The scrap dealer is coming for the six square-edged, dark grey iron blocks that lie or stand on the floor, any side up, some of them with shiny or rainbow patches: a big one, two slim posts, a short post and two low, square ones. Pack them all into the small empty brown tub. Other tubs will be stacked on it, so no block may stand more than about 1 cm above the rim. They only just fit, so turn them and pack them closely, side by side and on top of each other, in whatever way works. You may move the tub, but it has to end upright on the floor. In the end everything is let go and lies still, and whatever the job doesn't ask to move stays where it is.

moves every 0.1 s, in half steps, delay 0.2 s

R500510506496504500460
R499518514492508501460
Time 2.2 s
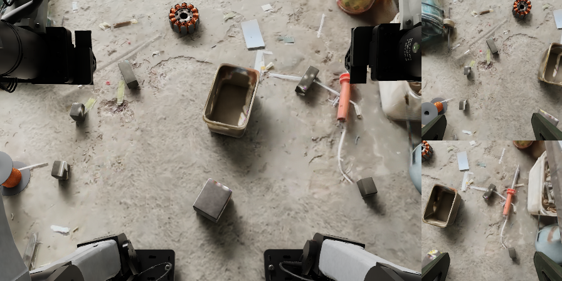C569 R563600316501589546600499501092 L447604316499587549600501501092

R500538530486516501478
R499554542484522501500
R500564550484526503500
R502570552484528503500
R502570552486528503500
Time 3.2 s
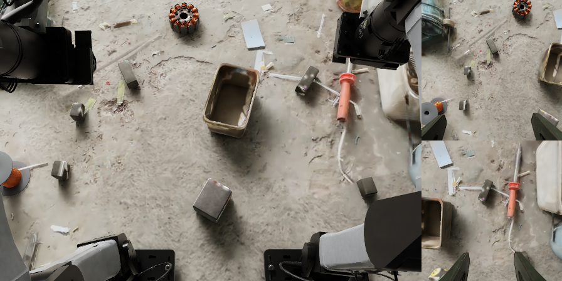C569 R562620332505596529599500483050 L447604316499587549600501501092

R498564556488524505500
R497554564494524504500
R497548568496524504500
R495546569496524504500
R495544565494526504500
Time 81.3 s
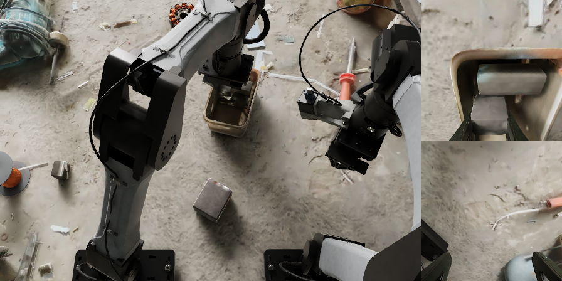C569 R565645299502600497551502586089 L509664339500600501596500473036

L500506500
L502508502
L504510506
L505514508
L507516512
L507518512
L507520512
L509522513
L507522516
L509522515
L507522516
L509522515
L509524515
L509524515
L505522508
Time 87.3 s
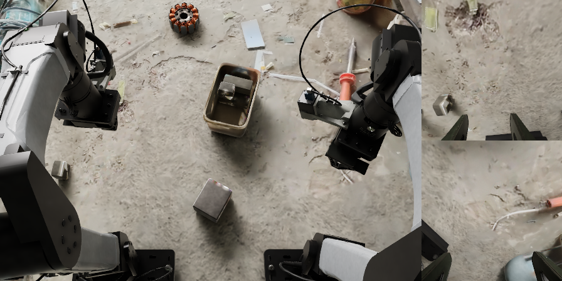C569 R565645299502600497551502586089 L447653311500600502599500488046

L447500462
L441500458
L428500453498504500500
L449500462
L455500465498506500500
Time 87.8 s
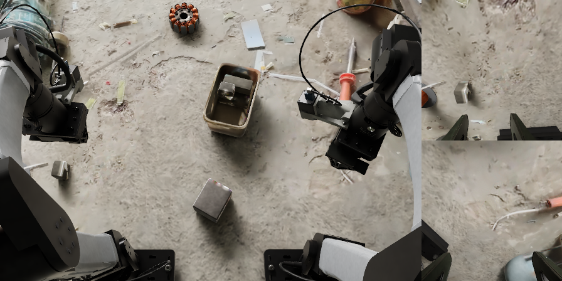C569 R565645299502600497551502586089 L433653305499600501600501493046

L457500467
L455500467500502500500
L474500478
L479502482
L479502483498502500500
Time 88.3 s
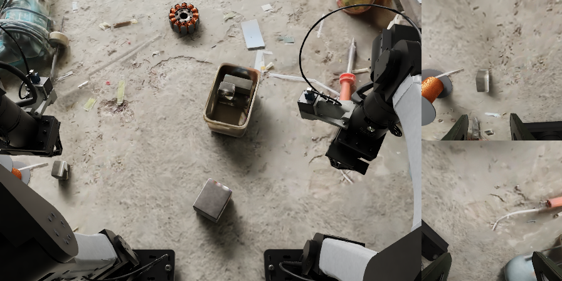C569 R565645299502600497551502586089 L421653298499600501600501494046

L481504485
L489510493
L496516496
L498522494498498498500
L503524490
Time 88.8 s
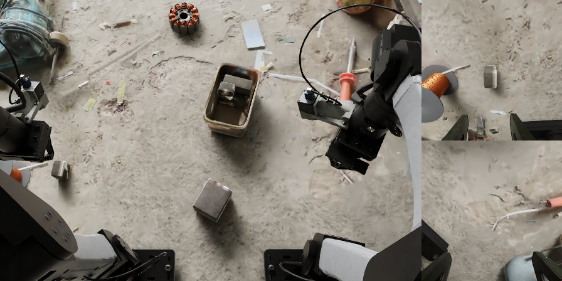C569 R565645299502600497551502586089 L417653296498600502600502494046

L505528488494498496500
L505528490496498496500
L505526490496498496500
L505522490494498496500
L503516490494498496500
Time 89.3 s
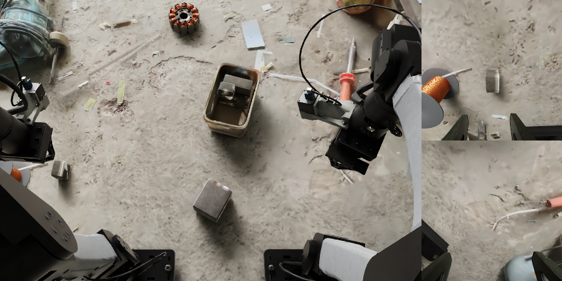C569 R565645299502600497551502586089 L416655297497600503600503494046

L503514492494498496500
L503514492496498496500
L503514492
L503510492
L502506494
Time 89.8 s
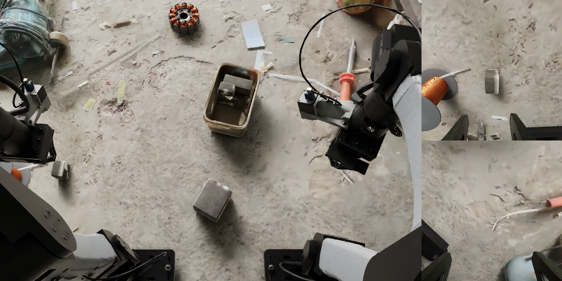C569 R565645299502600497551502586089 L417657296498600502600502494046

L500504496
L500502498
hold
hold
hold
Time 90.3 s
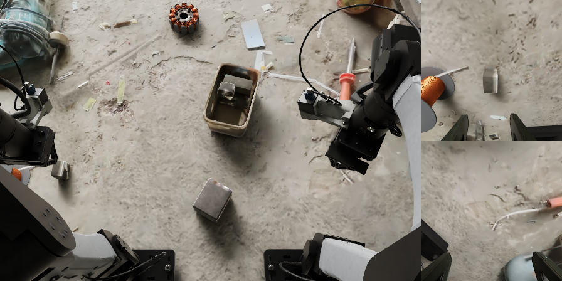C569 R565645299502600497551502586089 L417658295499600501600501495046

L500506500
L500512502500502500500
L502524500
L502532500
L504542498
L504544498
L504534496
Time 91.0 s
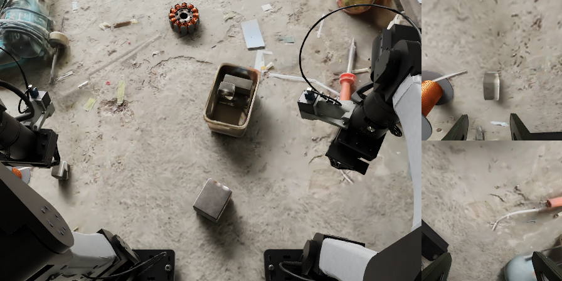C569 R565645299502600497551502586089 L417662296498600502600502495046

L504528498
L502524500
L502522500
L502516498
L502514500
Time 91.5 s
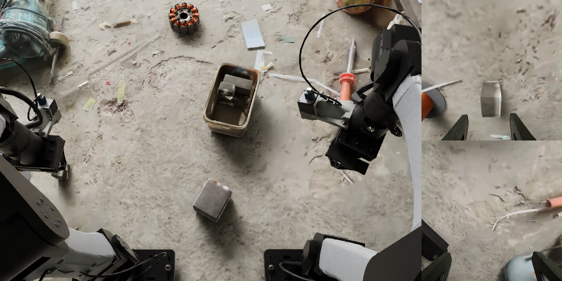C569 R565645299502600497551502586089 L417669296499600502600501495046

L502514500
L502516500
L502514500
L502512500
L502508500
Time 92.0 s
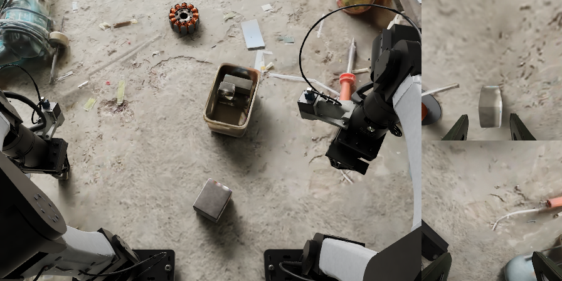C569 R565645299502600497551502586089 L417672295499600501600501495046

L502504500
hold
hold
hold
L502500500500502500460
L500500500500502500460
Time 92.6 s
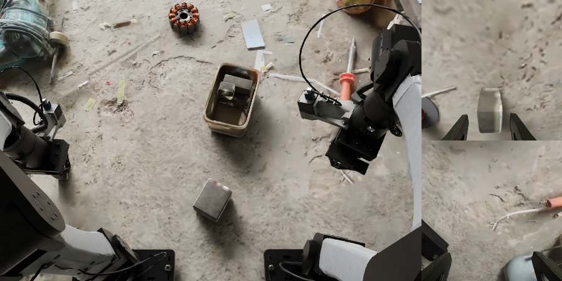C569 R565645299502600497551502586089 L417673295499600501600501495046

L500500500500502500477
L500500500500502500478
L500500500500502500478
L493484511504502504490
L483470521509502507490
L483470521509502507490
L483470521509502507490
L483470521509500507490
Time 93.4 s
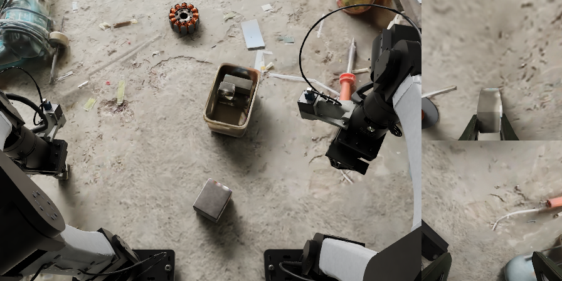C569 R565645299502600497551502586089 L417674295499600501600501494024

L483470521509500507490
L491468513504500504490
L500468500
L512454501500494500490
L521442507502488502490
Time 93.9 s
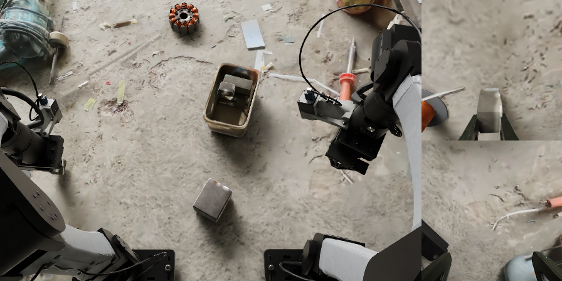C569 R565645299502600497551502586089 L416671297498600503600502494024

L532424520504480504490
L546414529506472504490
L567406535506464504490
L579404538506458502490
L583430538504456502490
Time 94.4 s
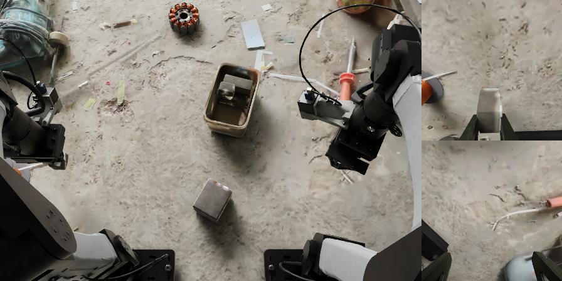C569 R565645299502600497551502586089 L423658297499600500600501500024

L579458538504454502490
L570480529502458500490
L572488525502458500490
L574492529502458500490
L568494527502460500490
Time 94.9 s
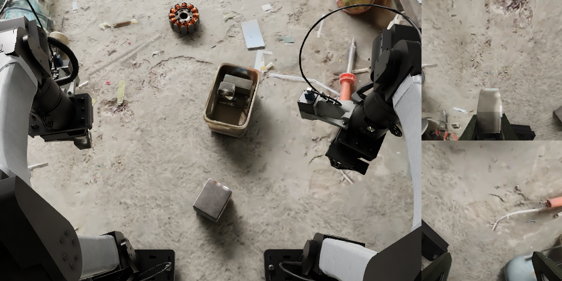C569 R565645299502600497551502586089 L440647304498600500598502518024

L570496529500460498490
L574502531498458498490
L570506527498462496490
L572506527498462496490
L576504529498460496490
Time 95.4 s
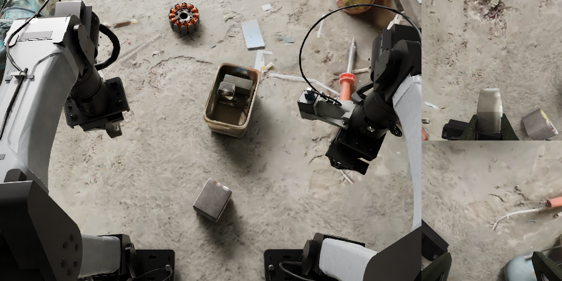C569 R565645299502600497551502586089 L455646310498600501594502535024

L572504529498464498490
L574506529496462498490
L576506529496460498490
L572506527498464496490
L574506525498464496490
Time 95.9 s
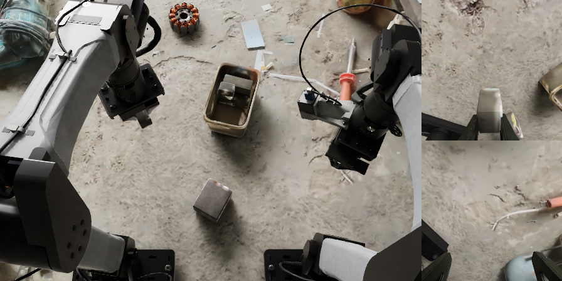C569 R565645299502600497551502586089 L470646315498600501586502550024

L578504526498462498490
L576506525496466498490
L576508525496464498490
L576508525496462498490
L574508523496466498490
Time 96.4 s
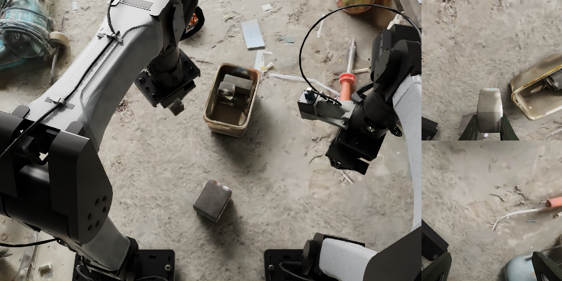C569 R565645299502600497551502586089 L486645322498600502577500564024

L576510523496466498490
L578510524496464498490
L574510523496466498490
L576510523496464498490
L576510523496462498490
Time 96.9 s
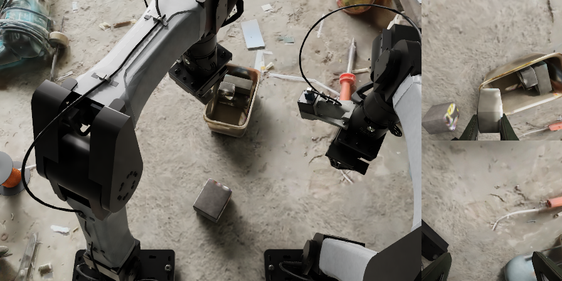C569 R565645299502600497551502586089 L501645328499600502565499576024

L566512519496468498490
L559514514496466500490
L551514510496466500490
L545514511496470500490
L537516507496468500490
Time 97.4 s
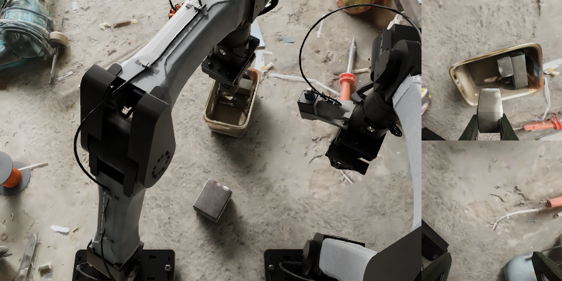C569 R565645299502600497551502586089 L514645333499600502550499587024

L532520506496468500490
L524518502496474500490
L516524497494480502490
L510528495494484502490
L508532495496484502490
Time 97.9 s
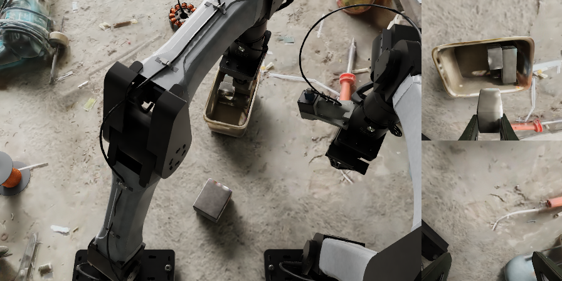C569 R565645299502600497551502586089 L520646336500600502535498594024

L506534494494488502490
L503540490492492503490
L501542488492494505490
L501540486492496505490
L501532486492496505490
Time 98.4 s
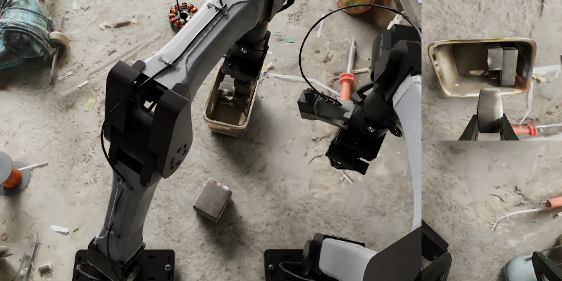C569 R565645299502600497551502586089 L521648337500600503529497596024

L501526486494496502490
L501522488494498502490
L501520486494498502490
L501516488494498502490
L501516488494498502490
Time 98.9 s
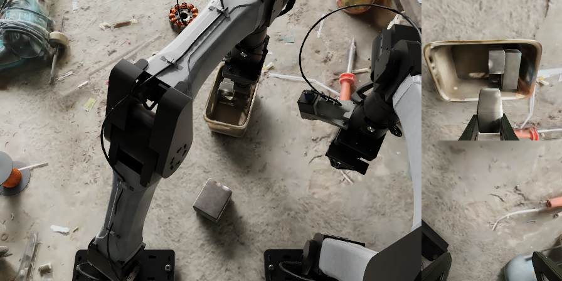C569 R565645299502600497551502586089 L521650337500600502528498596024

L503514490
L503512492
L502508494
L500506498
L500504500
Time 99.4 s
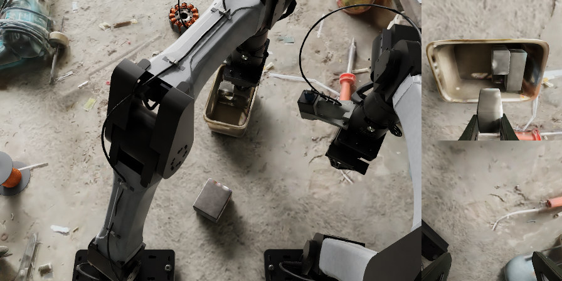C569 R565645299502600497551502586089 L521651335499600500528500596024

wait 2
L500506500
L500510500
L502518500
L502524500
L502530498
L500532496
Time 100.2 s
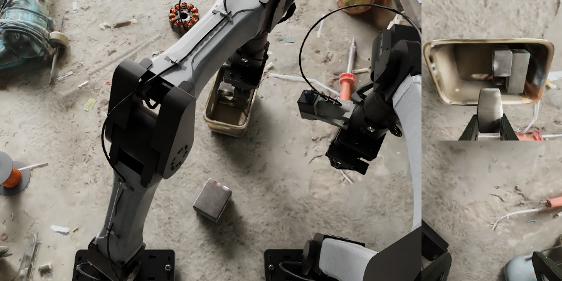C569 R565645299502600497551502586089 L521654335499600500528500596024

L500522496
L500516498
L502514500
L500516498
L500512496
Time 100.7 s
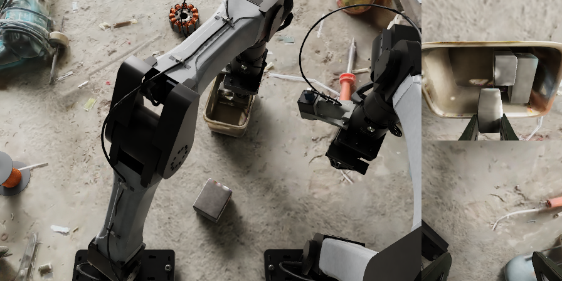C569 R565645299502600497551502586089 L521659335499600499527501596024

L500512498
L500512498
L500510498
L500506498
L502504500
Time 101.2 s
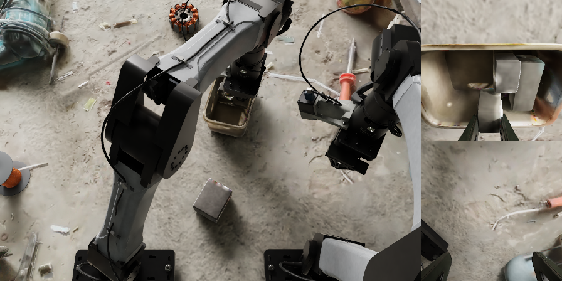C569 R565645299502600497551502586089 L521662335499600499527501596024

hold
hold
hold
hold
L502500502
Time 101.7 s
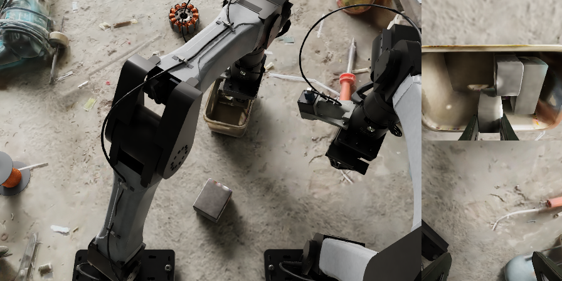C569 R565645299502600497551502586089 L521663335499600499527501596024

L503500508
L503500514
L505502520
L508500525
L508496529
L506494526
L504496524
L501498518
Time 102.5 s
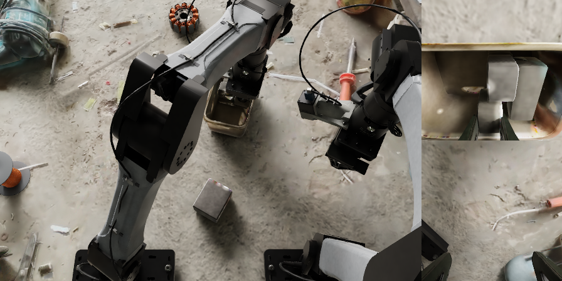C569 R565645299502600497551502586089 L522666337498600499528502596024

L501498518
L499498516
L499496514
L499496514
L499496514
L499496514
L499496510
L499496508
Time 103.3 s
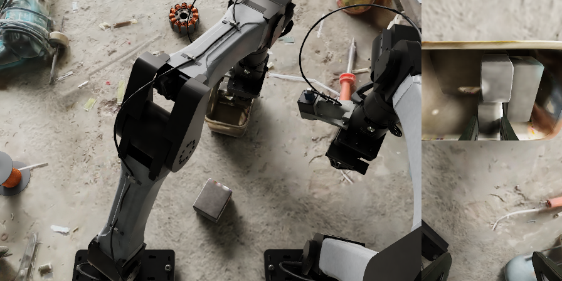C569 R565645299502600497551502586089 L523666338499600499528501596024

L498496506
L496498504
L496498504
L496498502
L496498500
